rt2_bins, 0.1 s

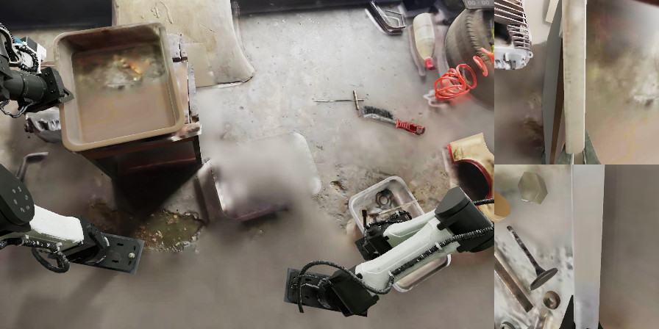R 159 -509 33, -2 -41 -91, -57 75 -33, 6. L 324 420 374, 40 -19 -90, 40 -85 36, 6. Camera 21 0 1057, 31 -4 -95, 18 -98 10

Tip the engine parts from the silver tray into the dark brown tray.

0 130 126 137 126 126 128 255 128 128 135 128 128 128 255
